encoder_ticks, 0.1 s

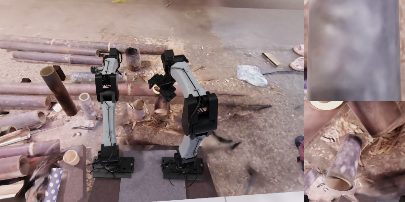R joints 14 96 84 -71 -18 56, 307 -40 223, 4 32 -95, -66 -70 -27, 94. L joints 5 157 137 -53 -28 -90, 569 298 31, 21 49 -85, 96 8 29, 75. Camera -184 -1 938, 53 -1 -85, 2 -100 3
2202,3140,3000,1242,1849,2685,94,2110,3829,3602,1445,1730,1027,75

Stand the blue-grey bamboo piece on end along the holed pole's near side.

2202,3140,3000,1242,1849,2685,94,2111,3810,3596,1435,1737,1028,34
